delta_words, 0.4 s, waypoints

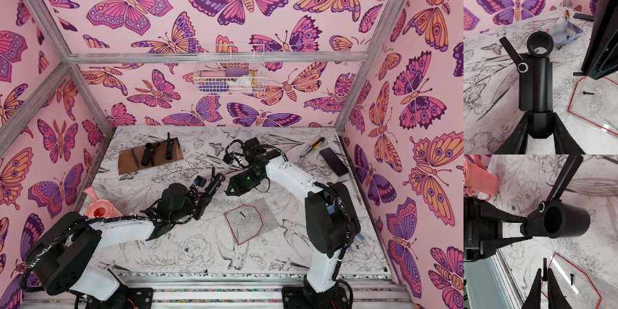R -13 762 434, -62 78 -3, 60 50 62, 7. L -99 796 433, 56 53 63, 75 -2 -66, 30. Camera 884, 0 78 62, 100 1 0

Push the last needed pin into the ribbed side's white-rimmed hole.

R left 3 away 1 tipleft 1 close 7 L right 2 up 1 tipaway 0 close 30
